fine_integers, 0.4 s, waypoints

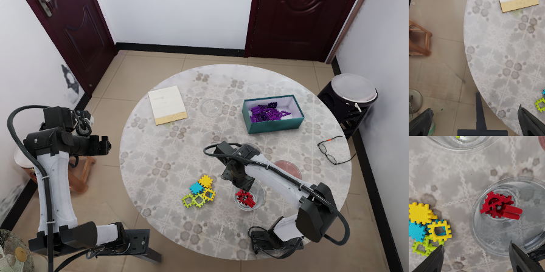R 199 -159 142, 9 -7 -99, -53 -85 1, 71. L 271 356 319, 47 -1 -88, 3 -100 3, 92. Camera -136 -34 980, 56 0 -83, -2 -100 -2
19926,-15859,14184,29756,-8512,1719,7079,27136,35582,31886,30254,488,7597,9180

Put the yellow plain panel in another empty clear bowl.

26099,-5913,9822,28491,-10814,3744,7024,27149,35591,31913,30249,493,7620,9180
